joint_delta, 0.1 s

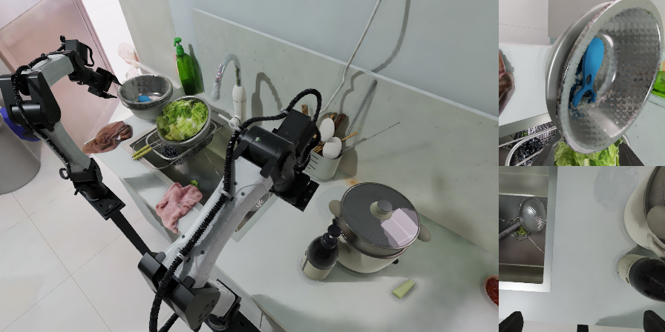R joints 2 78 98 -86 -1 -1, 275 -298 292, 41 3 -91, 5 -100 -1, 92. L joints 47 88 76 -46 21 -57, 308 547 184, 59 11 -80, 79 10 60, 49. Camera -53 -462 812, 48 41 -77, 64 -77 -1

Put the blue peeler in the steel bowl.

R500500500500500500501 L509487512452514520501
